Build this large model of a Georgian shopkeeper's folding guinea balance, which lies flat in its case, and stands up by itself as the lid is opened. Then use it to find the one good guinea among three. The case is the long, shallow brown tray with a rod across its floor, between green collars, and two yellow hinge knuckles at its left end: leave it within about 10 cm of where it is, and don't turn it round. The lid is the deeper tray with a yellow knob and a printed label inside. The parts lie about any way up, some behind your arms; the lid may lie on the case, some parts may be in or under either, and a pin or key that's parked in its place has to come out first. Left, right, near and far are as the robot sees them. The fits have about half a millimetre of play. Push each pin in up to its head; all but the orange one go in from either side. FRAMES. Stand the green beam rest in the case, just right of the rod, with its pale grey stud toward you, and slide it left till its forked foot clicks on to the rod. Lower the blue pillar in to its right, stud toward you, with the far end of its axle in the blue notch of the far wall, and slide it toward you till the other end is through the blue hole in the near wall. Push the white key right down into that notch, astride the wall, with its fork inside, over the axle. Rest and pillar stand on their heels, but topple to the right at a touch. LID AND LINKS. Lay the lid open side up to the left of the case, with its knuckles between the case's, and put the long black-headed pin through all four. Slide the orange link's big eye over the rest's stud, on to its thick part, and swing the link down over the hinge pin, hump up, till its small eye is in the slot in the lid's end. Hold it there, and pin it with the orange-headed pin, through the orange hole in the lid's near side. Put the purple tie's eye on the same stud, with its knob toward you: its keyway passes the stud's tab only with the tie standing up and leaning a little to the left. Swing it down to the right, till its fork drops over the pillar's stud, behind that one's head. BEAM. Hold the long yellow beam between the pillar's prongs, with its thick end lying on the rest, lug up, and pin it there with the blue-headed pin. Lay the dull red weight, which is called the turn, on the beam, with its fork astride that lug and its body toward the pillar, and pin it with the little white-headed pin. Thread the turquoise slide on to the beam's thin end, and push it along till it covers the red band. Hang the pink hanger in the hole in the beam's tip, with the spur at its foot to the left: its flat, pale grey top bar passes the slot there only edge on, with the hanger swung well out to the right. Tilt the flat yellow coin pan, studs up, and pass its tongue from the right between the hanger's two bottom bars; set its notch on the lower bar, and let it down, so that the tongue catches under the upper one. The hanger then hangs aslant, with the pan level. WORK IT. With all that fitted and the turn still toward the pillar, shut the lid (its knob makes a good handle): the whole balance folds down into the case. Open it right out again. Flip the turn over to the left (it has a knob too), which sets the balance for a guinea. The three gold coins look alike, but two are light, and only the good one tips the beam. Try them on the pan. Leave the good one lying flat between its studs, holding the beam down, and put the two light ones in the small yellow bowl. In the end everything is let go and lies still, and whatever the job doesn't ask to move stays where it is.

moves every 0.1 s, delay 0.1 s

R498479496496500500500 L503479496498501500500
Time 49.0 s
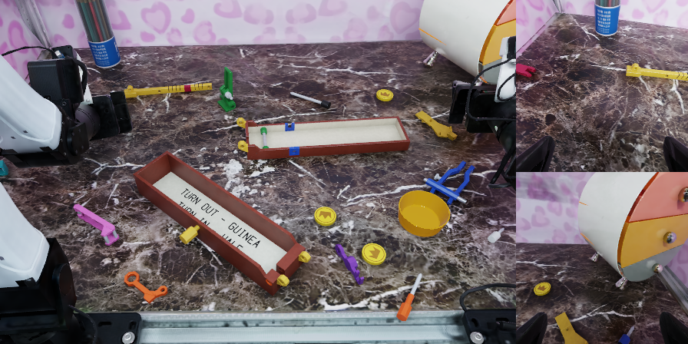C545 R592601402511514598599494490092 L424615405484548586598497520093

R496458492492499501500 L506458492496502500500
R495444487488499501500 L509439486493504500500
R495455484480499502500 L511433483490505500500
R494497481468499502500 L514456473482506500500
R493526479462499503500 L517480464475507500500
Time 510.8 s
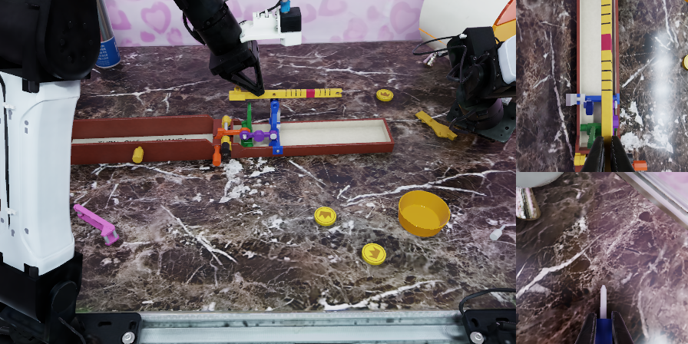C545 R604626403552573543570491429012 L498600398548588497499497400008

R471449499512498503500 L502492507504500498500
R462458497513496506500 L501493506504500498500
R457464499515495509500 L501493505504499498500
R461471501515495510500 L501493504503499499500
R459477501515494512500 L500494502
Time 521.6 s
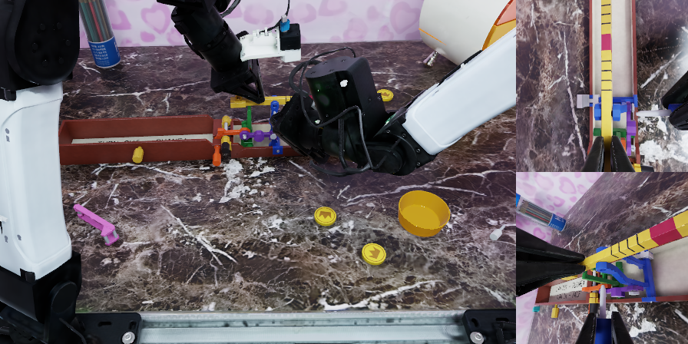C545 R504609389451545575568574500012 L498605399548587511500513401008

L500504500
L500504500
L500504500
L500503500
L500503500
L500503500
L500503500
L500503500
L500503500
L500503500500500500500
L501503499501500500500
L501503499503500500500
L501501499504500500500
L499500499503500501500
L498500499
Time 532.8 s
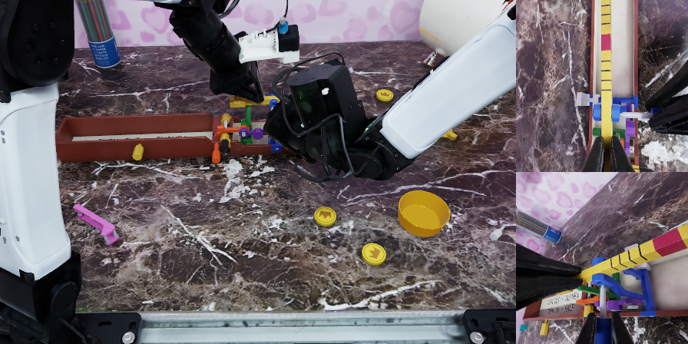C545 R503610393460542581571570499012 L497605400549586515500517401008

R502495501
R502495500
R502495500
R502495500
R502495500
R502495500
R502495500
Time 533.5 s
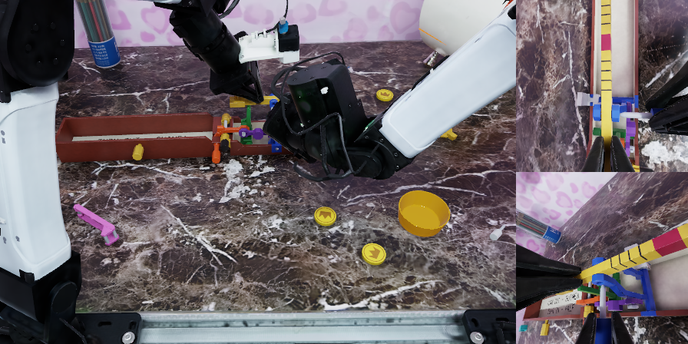C545 R503610393460542581571571498012 L497605400548586515500517401008

R502496500
R501496500
R500497500
R500497500
R500497500
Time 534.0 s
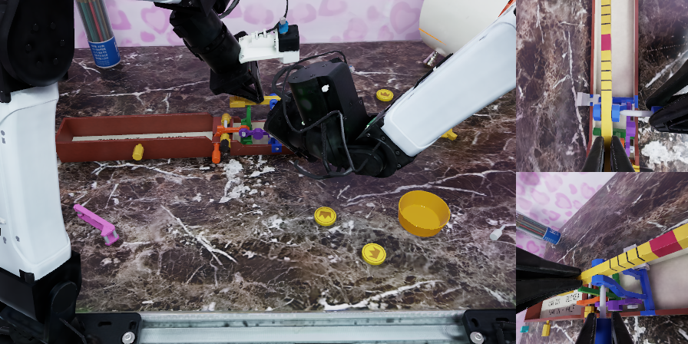C545 R503610393461542582570571497012 L497605400549586515500517401008

R500498500
R500498500
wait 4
R499499499502500501500
R499499497503499501500
R499499496504499502500
R499501495503498502500
R496502493502496501500 L500499504
R495502494501496500500 L500499504
R495503495501496499500 L499499504
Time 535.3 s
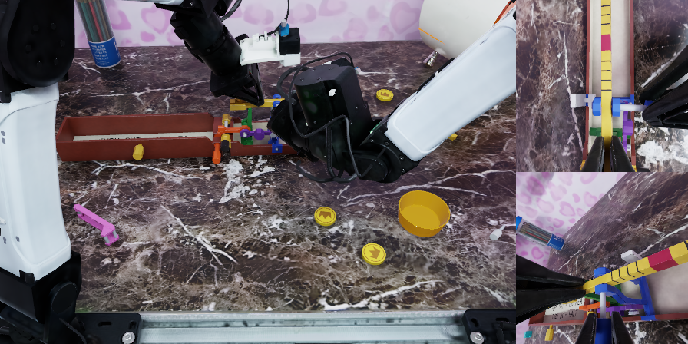C545 R505609394461538584568573498012 L497606399548587513499516401008

R494503495501496499500 L499499505
R494502495501496499500 L499499504
R494502495500497500500 L499499504
R494502496500497500500 L499499505
R494502496 L499499504
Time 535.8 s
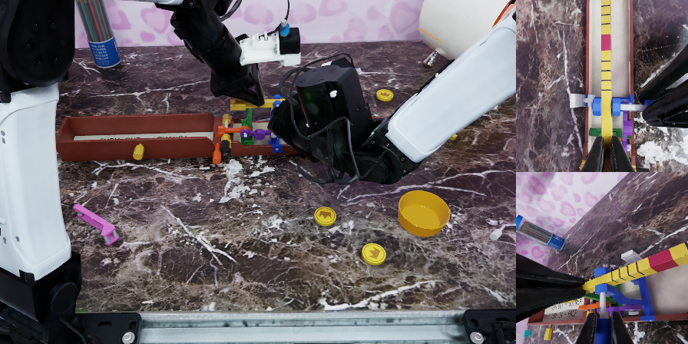C545 R505609393461538584569572499012 L497606399548587513499515401008

R495502497 L500499504
R496502497 L500499504
R496502498 L500499504
R496502498 L500499503
R496502498 L500499503
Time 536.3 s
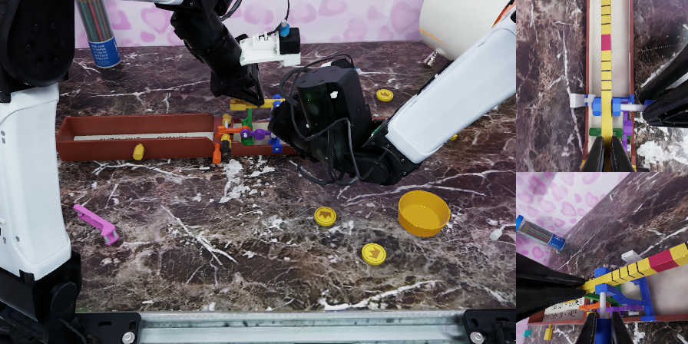C545 R505609394461537584569572500012 L497606399548587513499515401008

R497502498 L500500502
R497502498
R497502498
R497502498
R498502498
R498502498
R498502498
R498502498
R498502498
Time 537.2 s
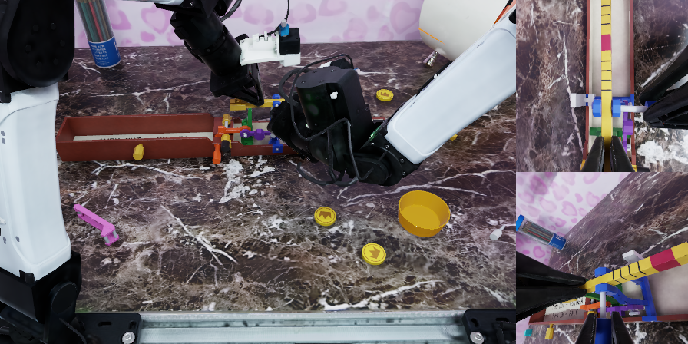C545 R504609393460537584569573500012 L497606399548587513499516401008

R499502498
R499502499
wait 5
R501501499
R501502498501500500500
R501502497502500501500
R502502496503500502500
R504502496503500501500
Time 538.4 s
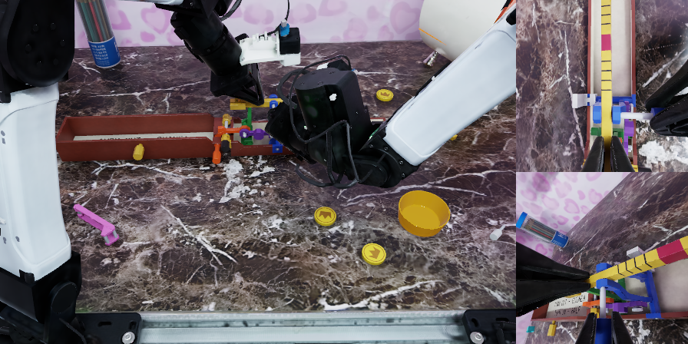C545 R502608392458535584567574503012 L497606399548587514499517401008

R507506496502501500500
R510513497500501497500
R511516497498502496500
R511517498497502495500
R511518498497502494500 L500500498
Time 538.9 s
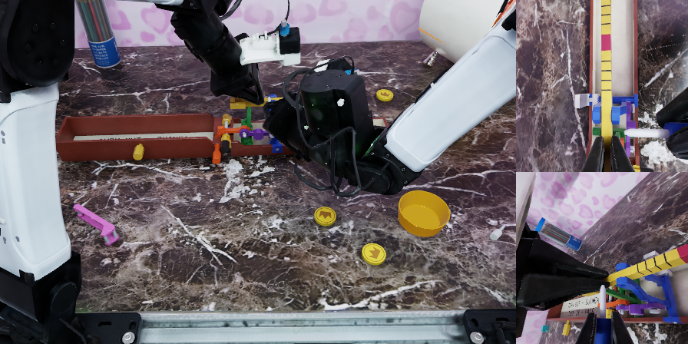C545 R501604392455528585563578508012 L497606400548587515499517401008

R511519498496502494500
R511519498496502494500
R510518499497502494500 L501500498
R508514500497502495500 L501500498
R507510501498502496500
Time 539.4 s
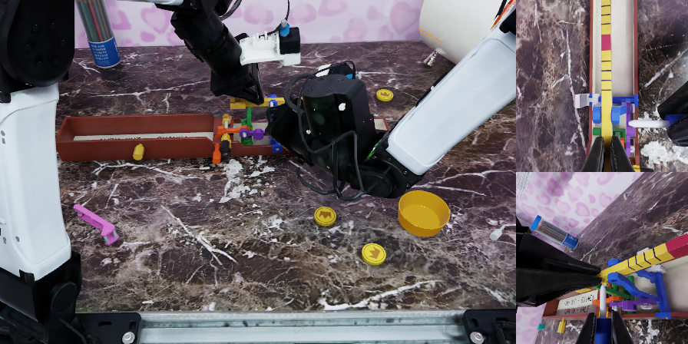C545 R503608391456531584565576506012 L497606400548587515499517401008

R505505501499502498500
R503502501
hold
hold
hold
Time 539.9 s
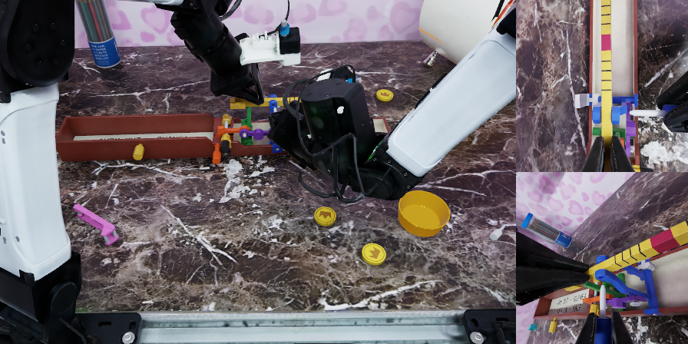C545 R504609391458533585567574505012 L497606400548587515499517401008

hold
R500499502499500499500
R501498504499501498500
R500498505498501497500
R498495506498500497500
R496491507499500498500
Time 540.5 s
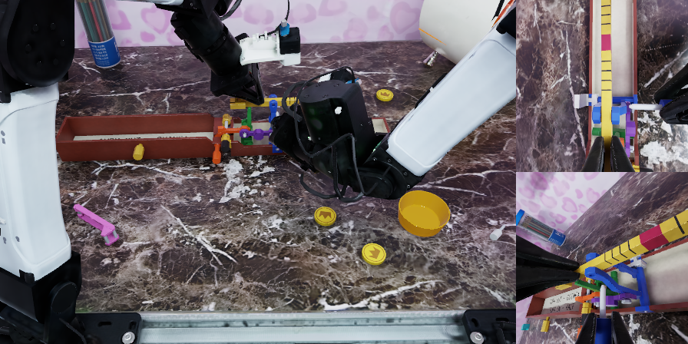C545 R505612391460537584570571502012 L497606399548587514499517401008

R496489506
R496489506500499500500
R496488506
R494486507
R493485506502499503500
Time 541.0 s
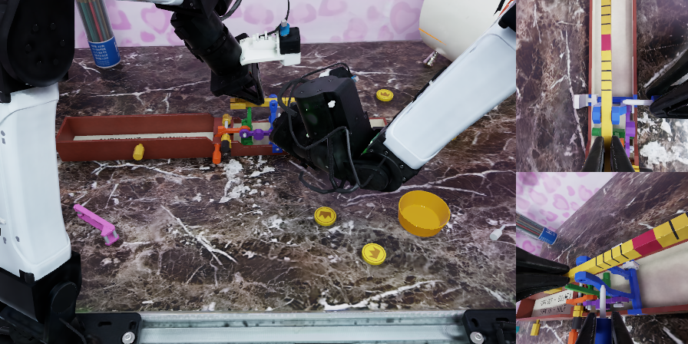C545 R506613393462541583573568499012 L497606399548587514499517401008

R492485506502498503500
R493486506502498503500
R493487507502498503500
R493488506502498503500
R492488506502498503500
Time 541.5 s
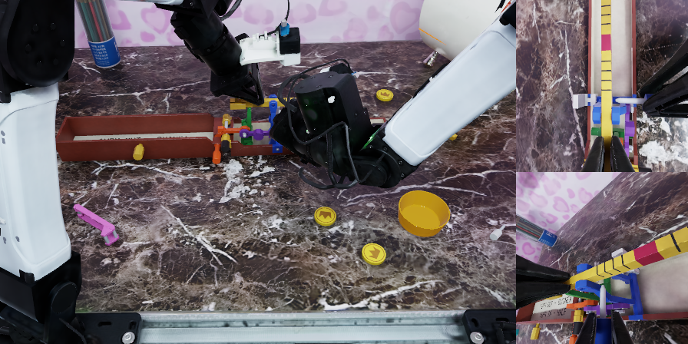C545 R506612394463540584573569499012 L497606399548587514499516401008

R491488506502498503500
R491489507501498503500
R492490507501498503500
R493491506501498502500
R493491505501498503500
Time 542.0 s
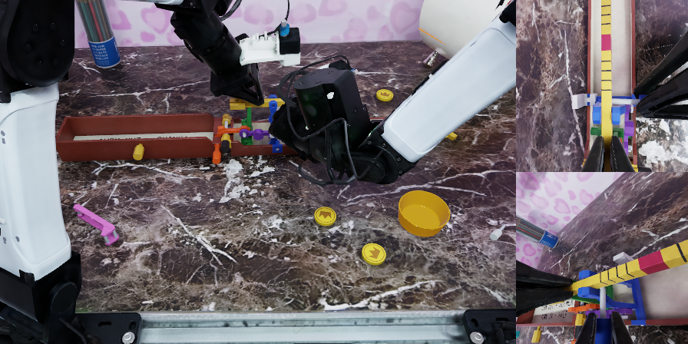C545 R506611395463540584573569499012 L497606399548587514499516401008

R492490504501498503500
R492490503501498503500
R492490503502498503500
R493491503502498503500
R494491503502499503500
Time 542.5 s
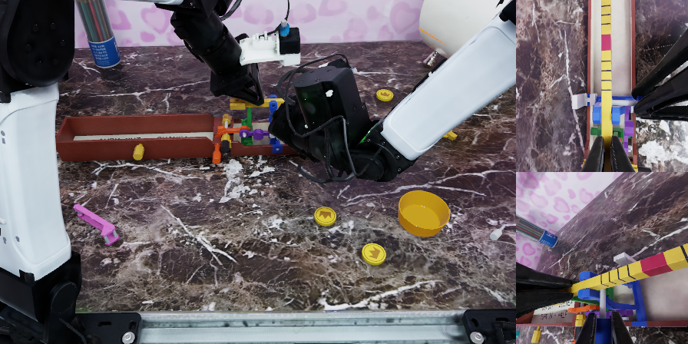C545 R505611395462541583573569500012 L497606399548587514499516401008

R495491502502499503500
R496491502502499503500
R497492501502499502500
R497492501
R497493501
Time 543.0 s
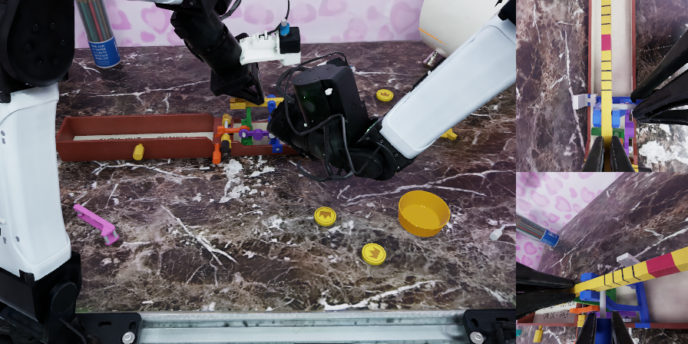C545 R505611396461540583573569500012 L497605399548587514499516401008

R497493501
R498493502
R498493502
R498493502
R498494501
R499494501
R499494501
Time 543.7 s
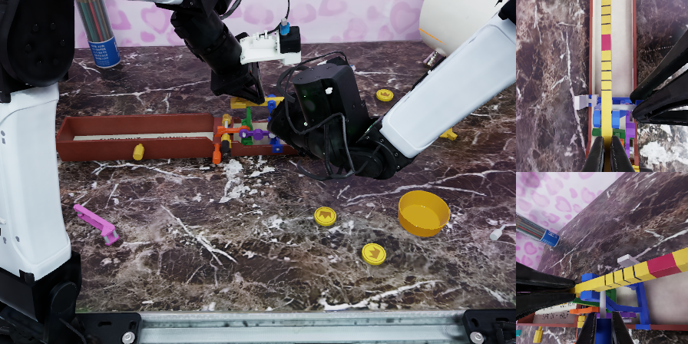C545 R505611396461540583572569500012 L498605400549586515499517401008

R499494501
R499494501
R499494501
R499494501
R499495501
R499495501
R499495501
R499495501
R499495501
R499495501
R499495501
R499495501
R499496500
R499496500
R498496500
R499496500
R499496500
R499496500
R499496500
R499496500
R499496500
R499497500 L499501500500500500514
R499497500 L499501500500500500507
R500503499
R506530494492500491500 L501499501
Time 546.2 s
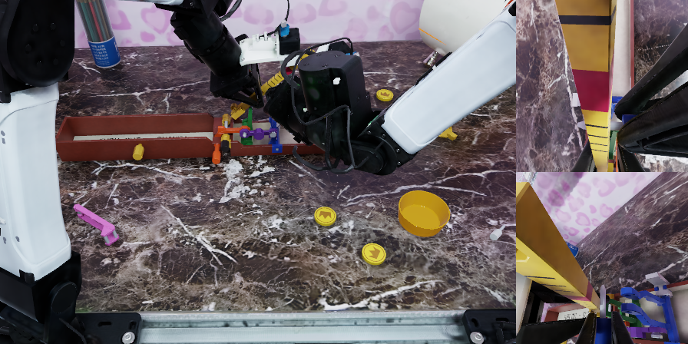C545 R502598399458525587563577509012 L497606399548587513499515401015

R509545492488500487500 L501499502
R509547492488500486500 L501498502
R510546492488500486500 L502497503
R510544493489500487500 L502497503
R509538493490500489500 L502497503
